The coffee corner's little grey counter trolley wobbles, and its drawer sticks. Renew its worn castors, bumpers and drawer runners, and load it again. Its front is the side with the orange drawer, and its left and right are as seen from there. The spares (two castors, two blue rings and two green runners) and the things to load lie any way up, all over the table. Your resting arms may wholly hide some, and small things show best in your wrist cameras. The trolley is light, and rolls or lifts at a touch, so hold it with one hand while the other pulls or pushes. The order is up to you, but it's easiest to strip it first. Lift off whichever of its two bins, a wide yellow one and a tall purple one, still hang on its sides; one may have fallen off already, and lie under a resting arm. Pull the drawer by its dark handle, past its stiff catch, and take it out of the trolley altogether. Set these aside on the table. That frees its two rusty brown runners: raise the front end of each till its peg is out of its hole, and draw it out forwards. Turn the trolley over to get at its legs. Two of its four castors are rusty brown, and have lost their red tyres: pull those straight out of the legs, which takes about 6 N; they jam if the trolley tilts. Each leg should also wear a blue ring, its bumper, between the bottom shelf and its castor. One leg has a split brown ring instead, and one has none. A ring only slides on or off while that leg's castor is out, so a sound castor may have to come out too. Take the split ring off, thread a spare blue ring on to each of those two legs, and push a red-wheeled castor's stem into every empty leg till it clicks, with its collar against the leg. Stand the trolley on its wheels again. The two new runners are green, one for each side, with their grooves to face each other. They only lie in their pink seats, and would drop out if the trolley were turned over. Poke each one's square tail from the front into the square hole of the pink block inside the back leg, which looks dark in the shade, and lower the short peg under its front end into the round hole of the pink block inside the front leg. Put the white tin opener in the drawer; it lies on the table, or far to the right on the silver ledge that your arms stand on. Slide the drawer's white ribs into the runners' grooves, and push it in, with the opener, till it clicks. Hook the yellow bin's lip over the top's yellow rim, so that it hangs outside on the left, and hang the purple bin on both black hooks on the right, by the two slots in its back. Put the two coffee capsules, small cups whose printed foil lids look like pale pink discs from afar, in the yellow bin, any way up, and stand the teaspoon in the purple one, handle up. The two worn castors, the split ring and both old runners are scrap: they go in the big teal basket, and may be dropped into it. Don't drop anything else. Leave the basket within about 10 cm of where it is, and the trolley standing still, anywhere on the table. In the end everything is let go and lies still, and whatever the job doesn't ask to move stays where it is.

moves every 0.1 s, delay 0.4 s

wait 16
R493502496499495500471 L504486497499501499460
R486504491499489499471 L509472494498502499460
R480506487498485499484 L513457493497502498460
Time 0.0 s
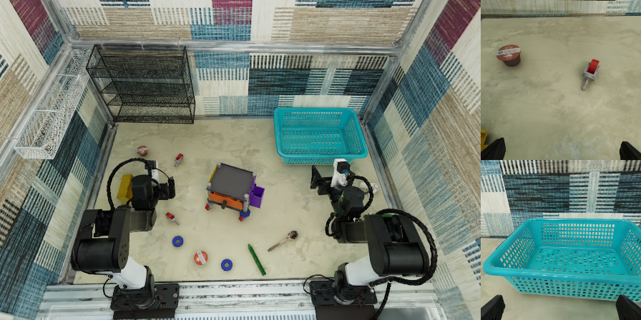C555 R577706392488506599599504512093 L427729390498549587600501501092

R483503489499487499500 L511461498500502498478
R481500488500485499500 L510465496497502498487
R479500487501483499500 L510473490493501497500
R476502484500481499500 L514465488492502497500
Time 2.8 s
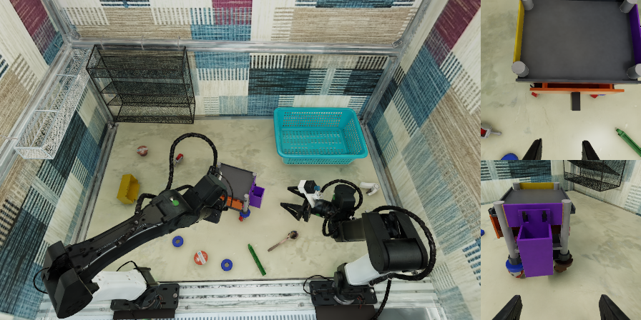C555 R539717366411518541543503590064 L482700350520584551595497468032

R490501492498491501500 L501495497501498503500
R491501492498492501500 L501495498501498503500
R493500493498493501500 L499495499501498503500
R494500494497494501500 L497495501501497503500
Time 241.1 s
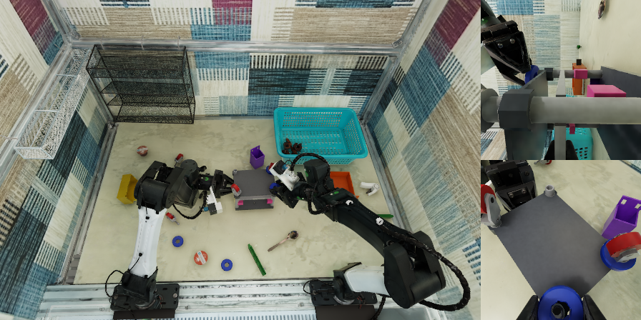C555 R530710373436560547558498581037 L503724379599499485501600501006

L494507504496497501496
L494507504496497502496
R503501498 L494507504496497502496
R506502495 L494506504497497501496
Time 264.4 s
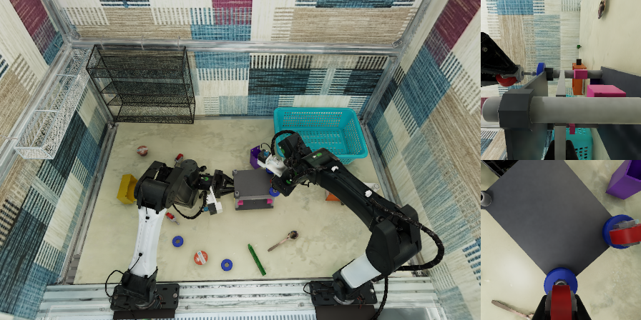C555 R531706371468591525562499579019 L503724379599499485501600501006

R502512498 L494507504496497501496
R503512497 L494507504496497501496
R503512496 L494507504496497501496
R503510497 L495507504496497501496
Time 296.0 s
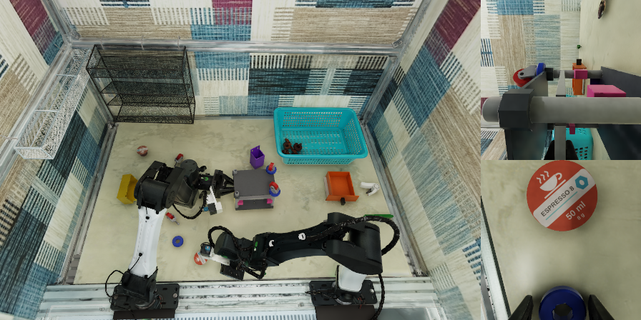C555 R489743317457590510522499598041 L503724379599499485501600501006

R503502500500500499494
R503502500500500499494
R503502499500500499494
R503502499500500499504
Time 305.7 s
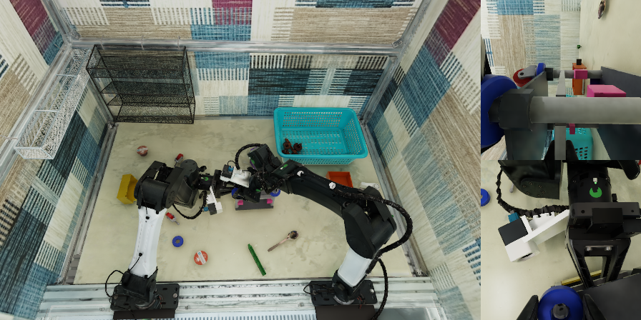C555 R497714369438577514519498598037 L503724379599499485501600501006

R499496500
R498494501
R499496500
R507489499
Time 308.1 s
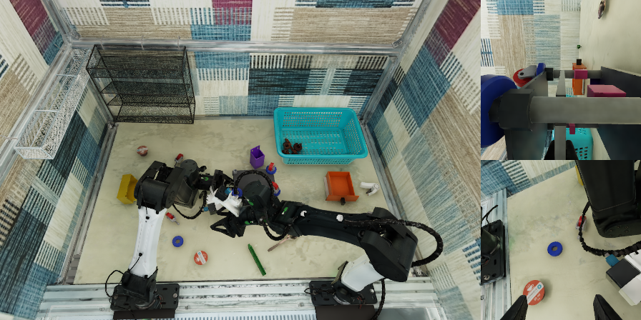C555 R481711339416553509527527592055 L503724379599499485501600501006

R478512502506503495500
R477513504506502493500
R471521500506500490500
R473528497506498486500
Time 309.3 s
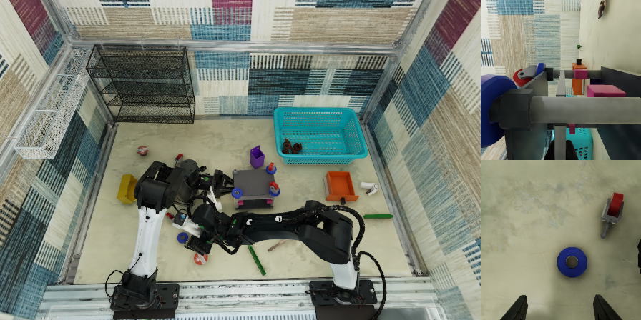C555 R460732335435575513528508596055 L503724379599499485501600501006

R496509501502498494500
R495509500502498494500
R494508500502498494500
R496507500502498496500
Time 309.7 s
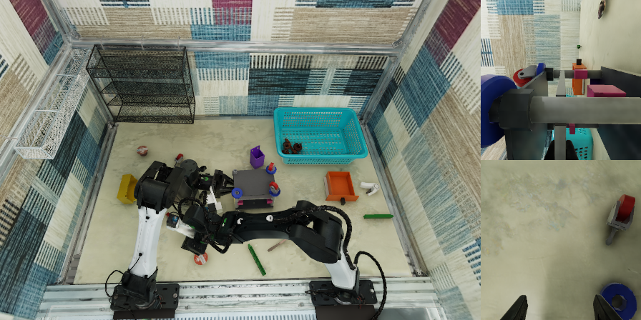C555 R457734335440579513526503597055 L503724379599499485501600501006

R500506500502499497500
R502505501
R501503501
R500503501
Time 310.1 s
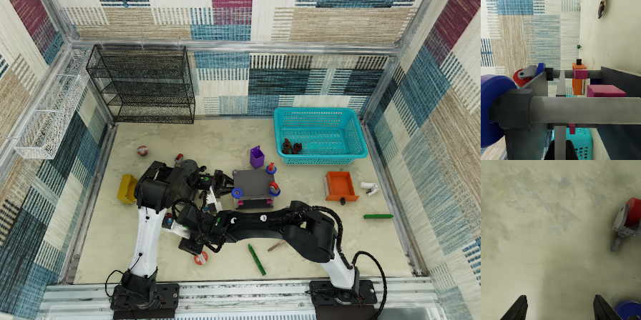C555 R454736335444582513523501597055 L503724379599499485501600501006

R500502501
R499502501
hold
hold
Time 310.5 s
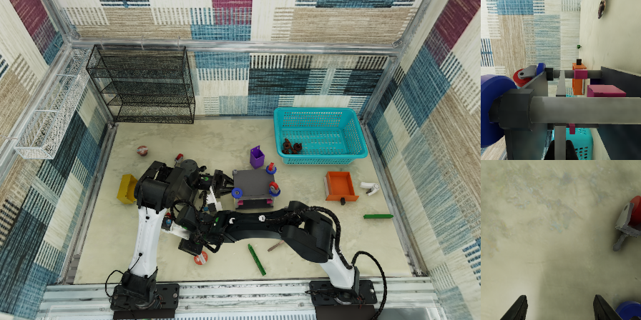C555 R455736335445582513523500597055 L503724379599499485501600501006

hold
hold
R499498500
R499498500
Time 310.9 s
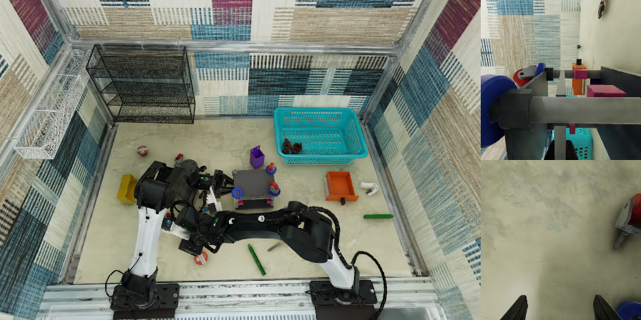C555 R455737335446583513523499597055 L503724379599499485501600501006

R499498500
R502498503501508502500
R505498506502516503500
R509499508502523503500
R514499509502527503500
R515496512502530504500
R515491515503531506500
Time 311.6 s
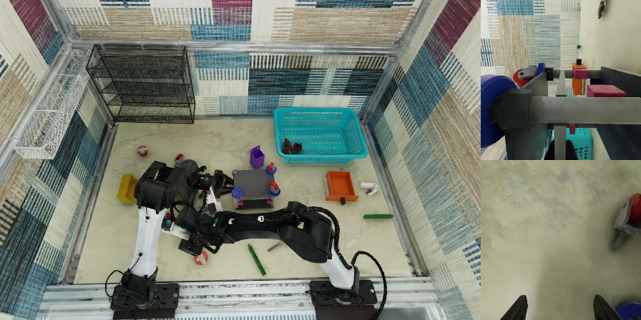C555 R455737335445582517527498596055 L503724379599499485501600501006

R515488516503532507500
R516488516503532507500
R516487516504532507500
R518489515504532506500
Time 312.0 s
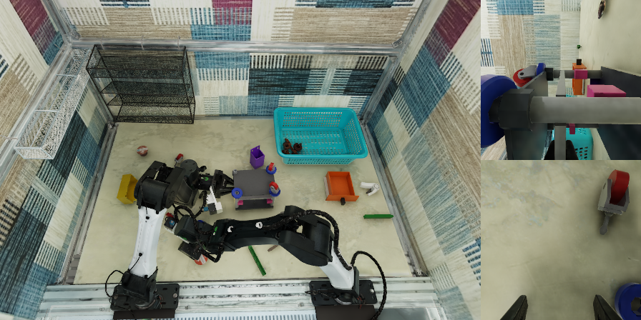C555 R457740336451582531548496588055 L503724379599499485501600501006

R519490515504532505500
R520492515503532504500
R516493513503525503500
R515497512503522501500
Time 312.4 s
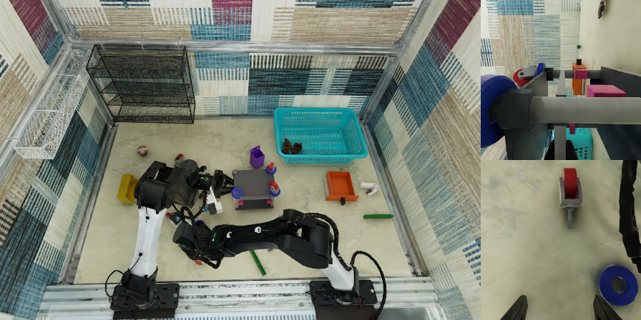C555 R460739339457578546570496571055 L503724379599499485501600501006

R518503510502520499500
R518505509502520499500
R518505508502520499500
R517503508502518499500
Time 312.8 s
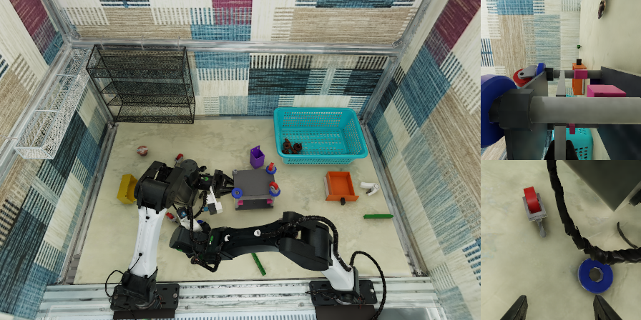C555 R462735342465574557585499553055 L503724379599499485501600501006

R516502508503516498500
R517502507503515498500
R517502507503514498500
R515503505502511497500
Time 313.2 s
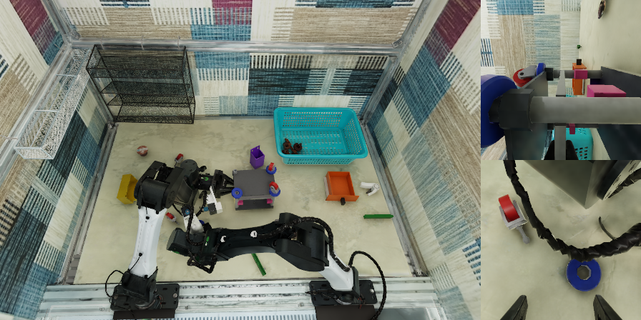C555 R463736344473573563592500540055 L503724379599499485501600501006

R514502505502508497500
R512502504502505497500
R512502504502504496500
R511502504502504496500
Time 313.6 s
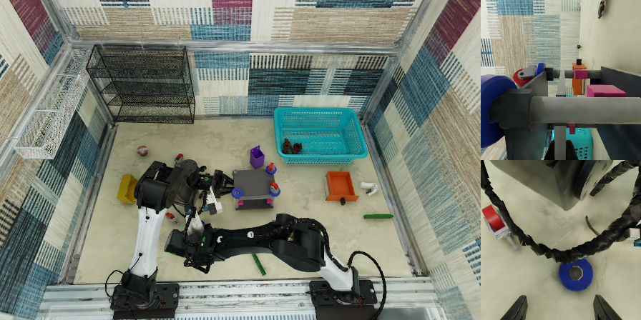C555 R465736345479572566595501530055 L503724379599499485501600501006

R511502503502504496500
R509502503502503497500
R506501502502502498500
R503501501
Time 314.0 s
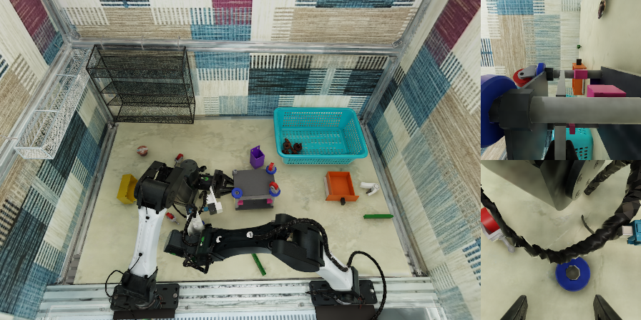C555 R465736345481572566596500528055 L503724379599499485501600501006

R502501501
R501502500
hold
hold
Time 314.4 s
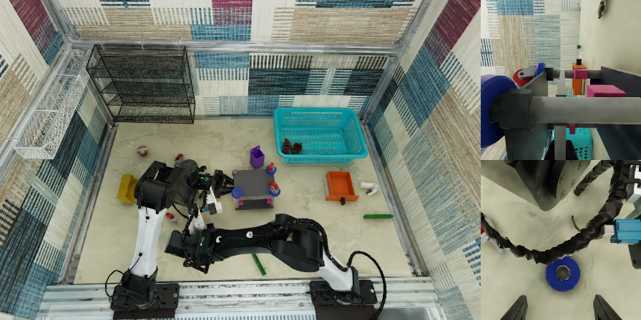C555 R467736346484571568597498525055 L503724379599499485501600501006

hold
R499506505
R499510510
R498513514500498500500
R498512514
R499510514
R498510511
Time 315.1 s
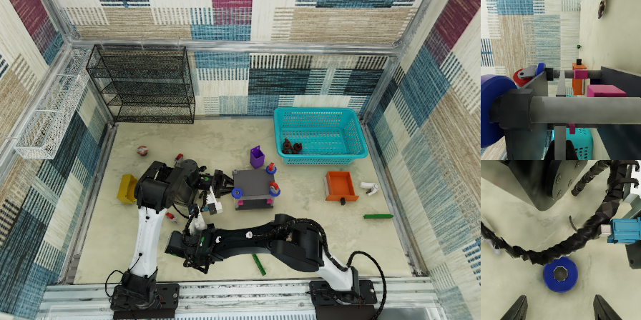C555 R467737346484571568597497525055 L503724379599499485501600501006

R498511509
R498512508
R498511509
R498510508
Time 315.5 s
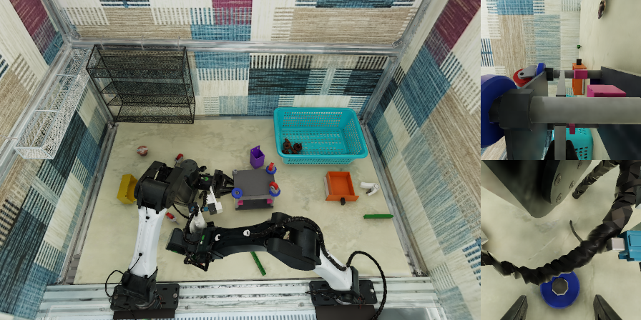C555 R467739349484570569597497525055 L503724379599499485501600501006

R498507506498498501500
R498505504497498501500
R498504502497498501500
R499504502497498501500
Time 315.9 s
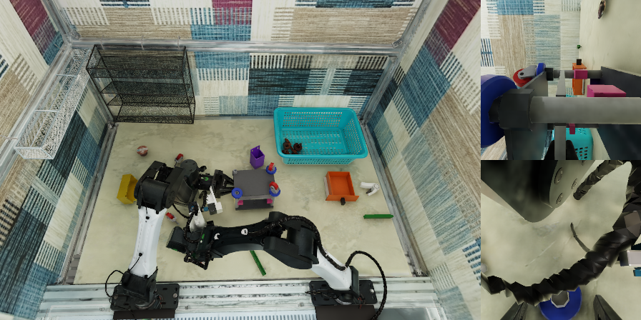C555 R467742351485570570597496525055 L503724379599499485501600501006

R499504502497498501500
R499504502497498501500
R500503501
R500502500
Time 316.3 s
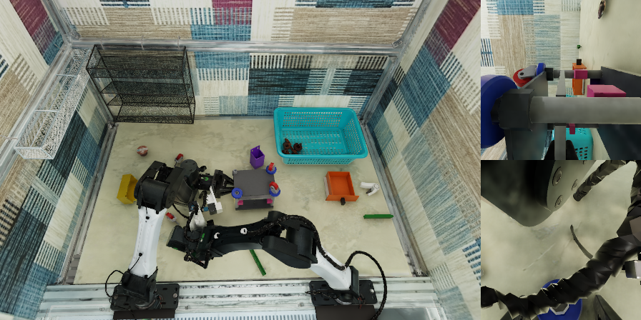C555 R466742352484570570597496526055 L503724379599499485501600501006

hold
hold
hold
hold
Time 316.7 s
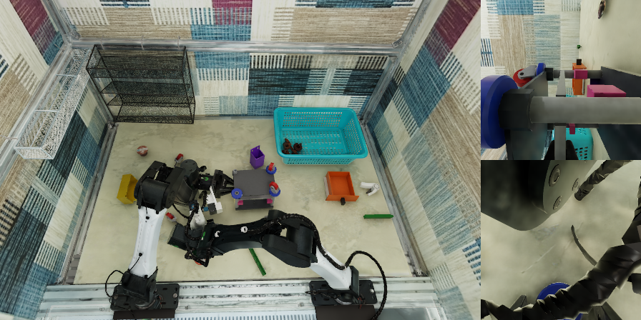C555 R466743352483572568596497527055 L503724379599499485501600501006

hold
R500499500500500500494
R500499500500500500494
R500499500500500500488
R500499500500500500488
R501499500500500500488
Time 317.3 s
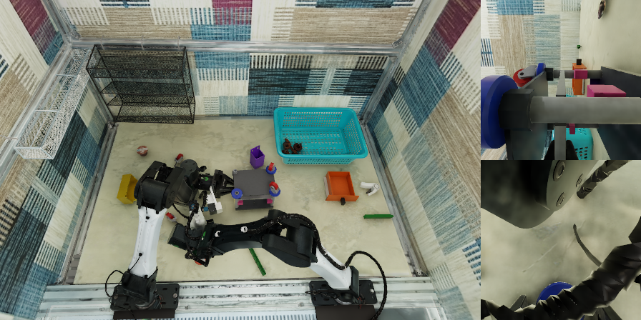C555 R466743352483572567596498527053 L503724379599499485501600501006

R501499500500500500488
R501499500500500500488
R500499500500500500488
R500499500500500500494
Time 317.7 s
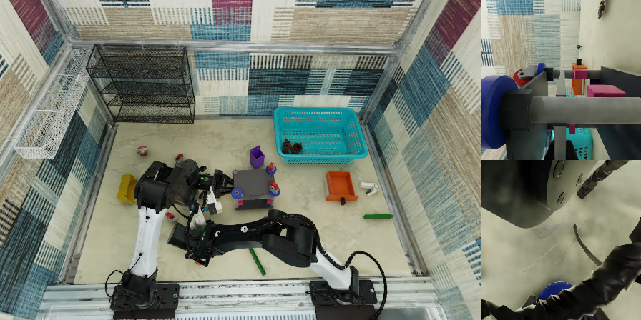C555 R466743352483572567596498527038 L503724379599499485501600501006

R500499500500500500494
R501499500500500500494
R501499500500500500504
hold
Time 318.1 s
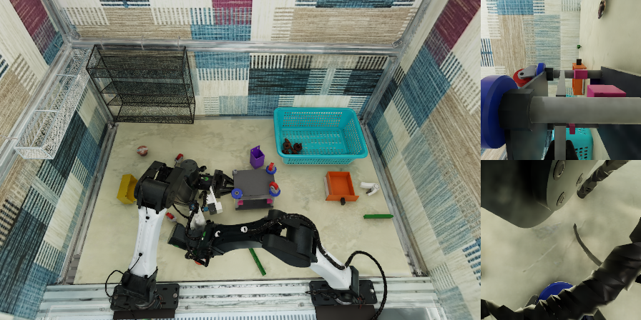C555 R466743352483572567596498527037 L503724379599499485501600501006

hold
R500487498
R499475496
R498466489501497501500
R494457484502496504500
R488447471503492508500
R488445460504489509500
R493443462506490509500
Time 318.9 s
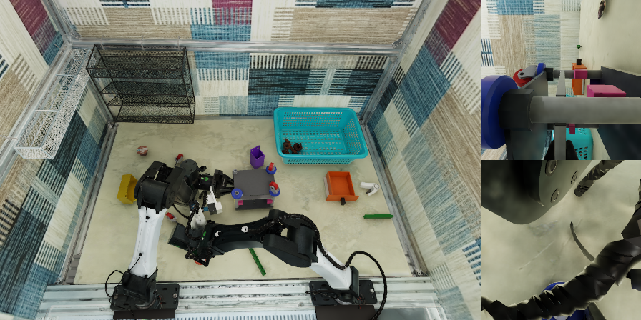C555 R468742352485573567596495528037 L503724379599499485501600501006

R497439470507493509500
R506437500510502508500
R516436524513510507500
R526442543515516505500
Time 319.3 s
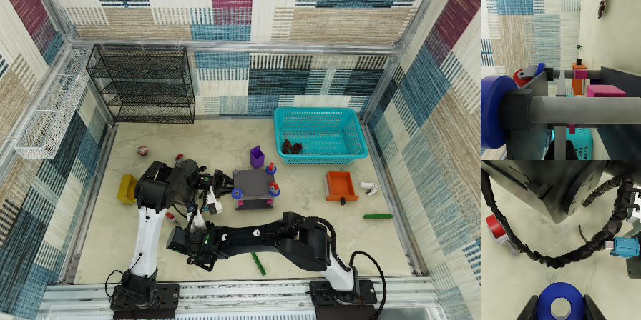C555 R466728342473570566593501537037 L503724379599499485501600501006

R530446553515519504500
R531454553513519503500
R529460548512517503500
R525464540510515503500
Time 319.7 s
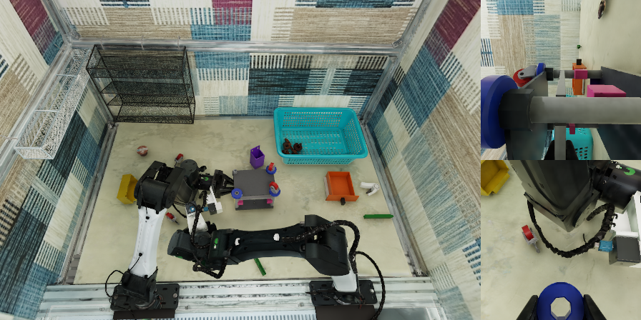C555 R468713342470563571593505536037 L503724379599499485501600501006

R525473538509513503500
R525480539507513502500
R526485540507513502500
R526492539506513501500
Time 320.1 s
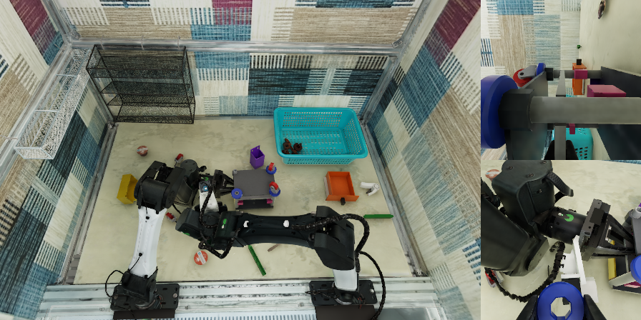C555 R478706358483557580598502520037 L503724379599499485501600501006

R524497536505512501500
R520500533504510500500
R514500526504508500500
R511502522504507500500
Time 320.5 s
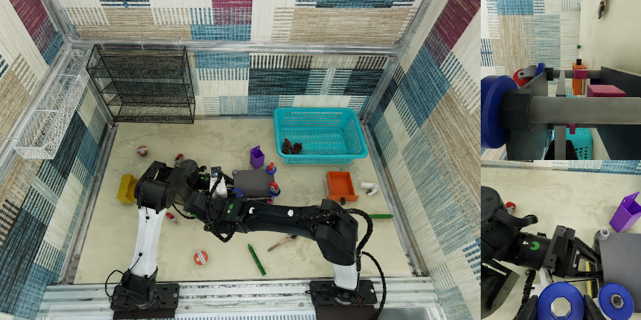C555 R486705369493556583600501508037 L503724379599499485501600501006

R508505518504506499500
R507507517503506499500
R506508516503505499500
R505508515503505498500
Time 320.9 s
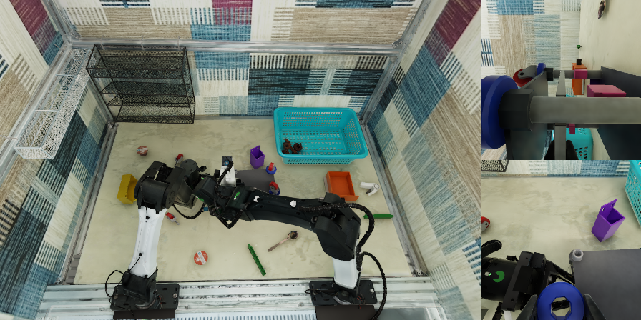C555 R493706378500555583600501499037 L503724379599499485501600501006

R504507513503504499500
R503506512503504499500
R503506512503504499500
R503507512503504498500
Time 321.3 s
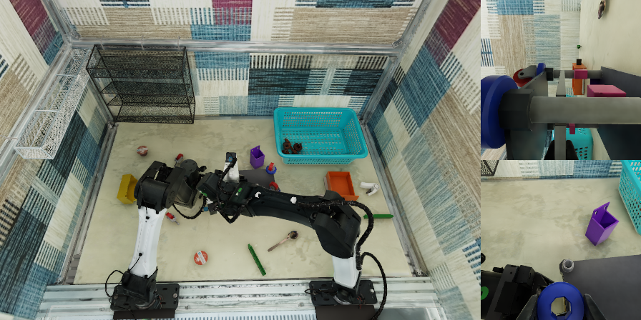C555 R496707382503555583600500496037 L503724379599499485501600501006

R501506511502504498500
R500505508502503499500
R499502507503503499500
R498500506503502500500
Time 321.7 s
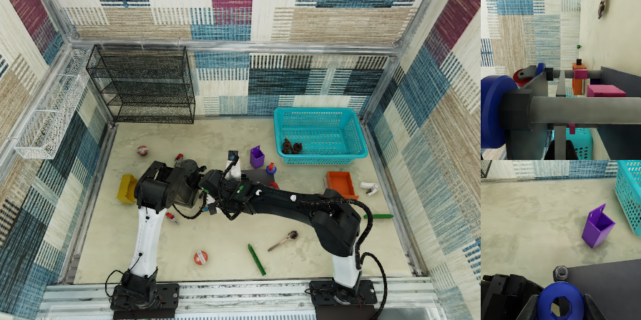C555 R497708384505555583600500494037 L503724379599499485501600501006

R498500505503502500500
R498500505503502500500
R498500505503502500500
R498499505503502500500
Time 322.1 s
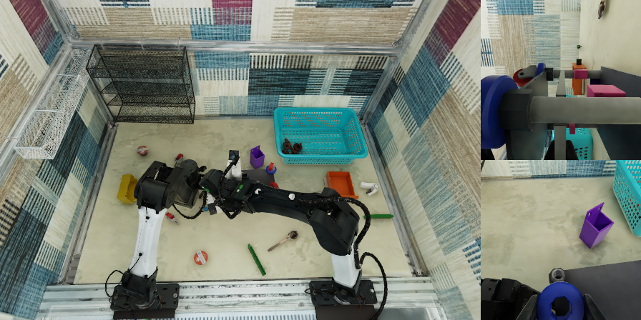C555 R498709385506555583600499493037 L503724379599499485501600501006

R499496504
R499494502
R498493502
R499495501
R499497500
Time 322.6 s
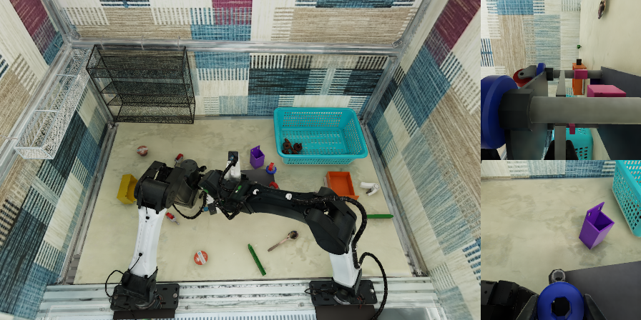C555 R498711385508554584600498492037 L503724379599499485501600501006

hold
hold
hold
R501501503
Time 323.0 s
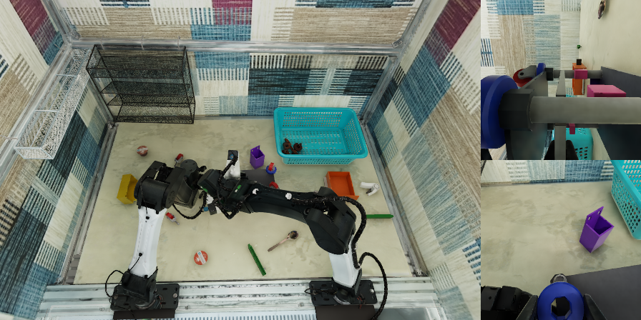C555 R497709386508553585600499491037 L503724379599499485501600501006

R501502507
R501503509
R500503507
R497506506
R496508506
R496508505
R496509504
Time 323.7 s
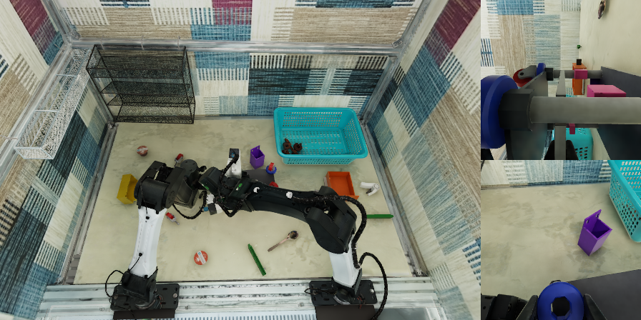C555 R498709388509552585599499490037 L503724379599499485501600501006

R496509504
R495508502
R496508501
R496508500
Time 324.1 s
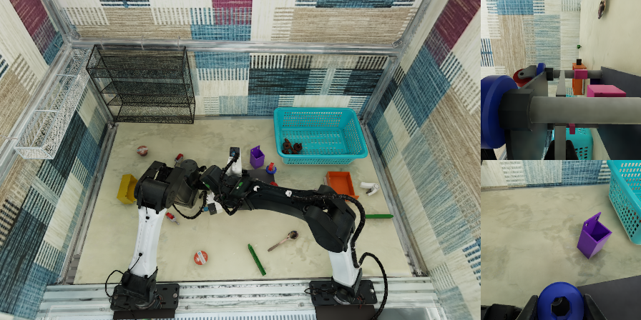C555 R499710390510552585599499490037 L503724379599499485501600501006

R496507500
R496508500
R496508500
R496507499
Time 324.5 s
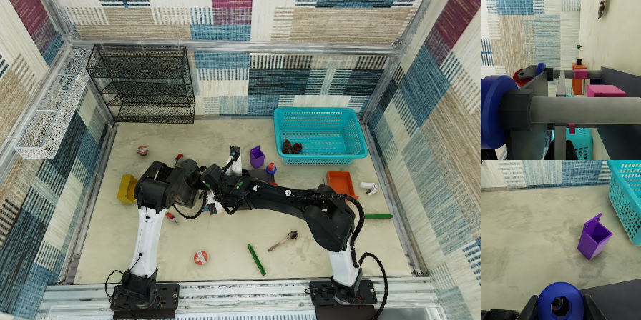C555 R498710391509551585599499490037 L503724379599499485501600501006

R497505499
R498502499
hold
hold
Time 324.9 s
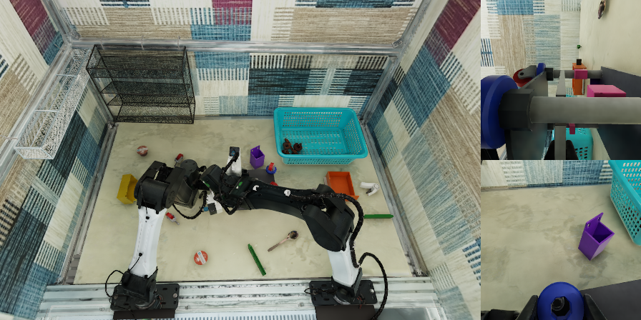C555 R498711391509552585600499490037 L503724379599499485501600501006

hold
hold
R500501500
R500502501
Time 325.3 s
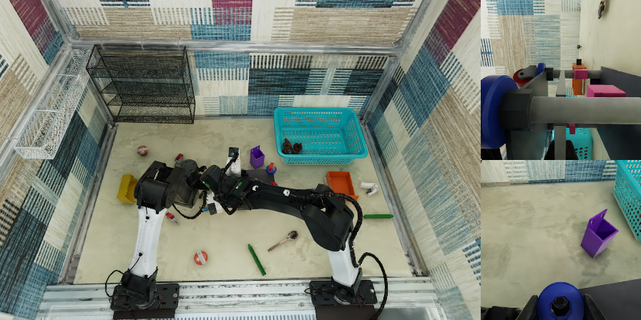C555 R497712390508553584600499491037 L503724379599499485501600501006

R500503501
R501504501
R501504501
R502504501
R502505501
R502505502
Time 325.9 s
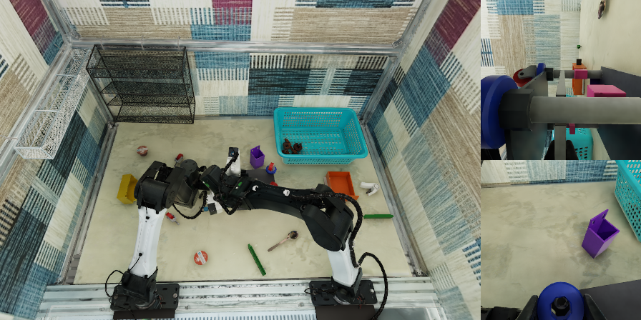C555 R497712391507553585600500492037 L503724379599499485501600501006

R502505503
R502505503
R502506502496501500500
R501508501493501500500
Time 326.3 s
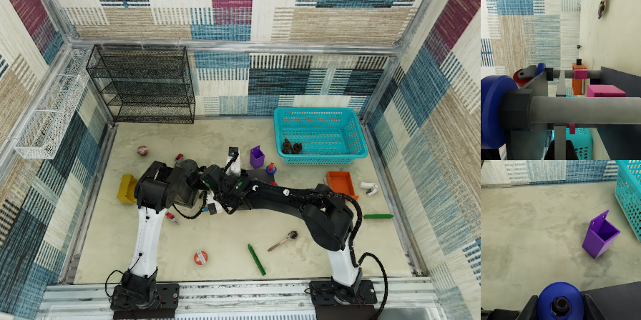C555 R497712391507552585600500491037 L503724379599499485501600501006

R500506500494500500500
R501506500495501501500
R501506500497501501500
R501506500
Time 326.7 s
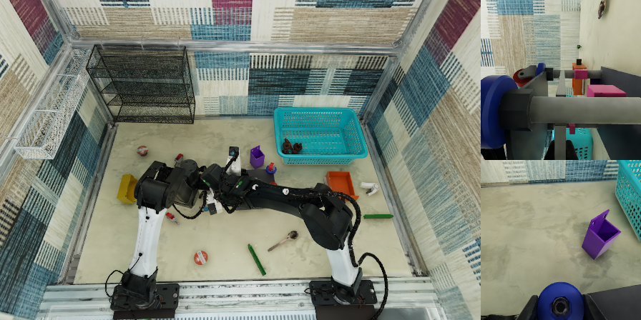C555 R497713392508554584600499491037 L503724379599499485501600501006

R501506500
R501506500
R501505500
R501505500
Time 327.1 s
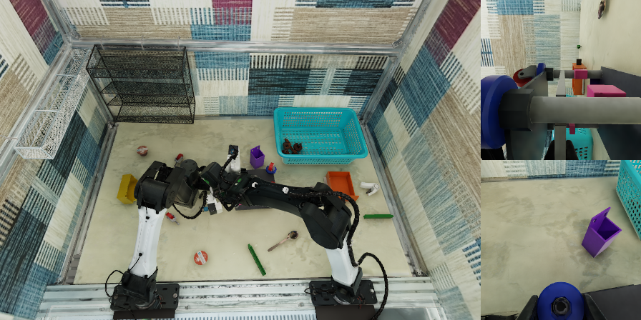C555 R497713392508556583600498491037 L503724379599499485501600501006

R501505500
R501505499
R501505499
R501505499
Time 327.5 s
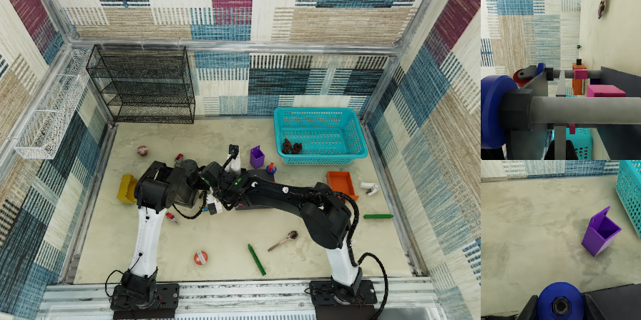C555 R497713392508556582600499491037 L503724379599499485501600501006

R501505499
R501501500
R501497500
R500494497
R499491496
R498491492
R498487489
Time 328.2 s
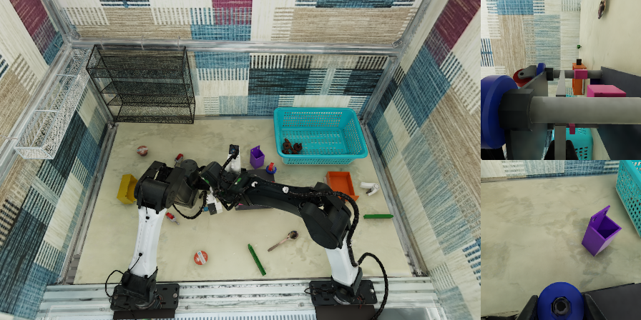C555 R497713392508557582600499491037 L503724379599499485501600501006

R499485488
R500486491
R502488494
R502488494502499498500
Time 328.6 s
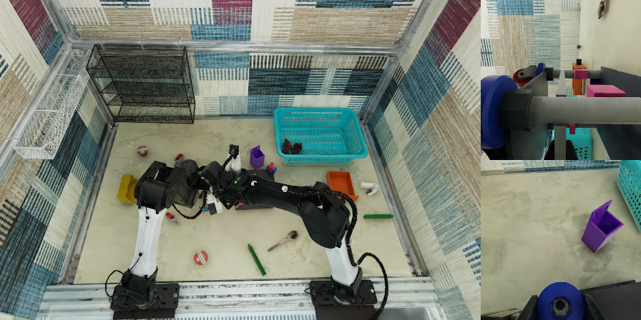C555 R498715392508559580599499490037 L503724379599499485501600501006

R502489495502499498500
R502490496502499498500
R502490496502499498500
R501491495502499498500
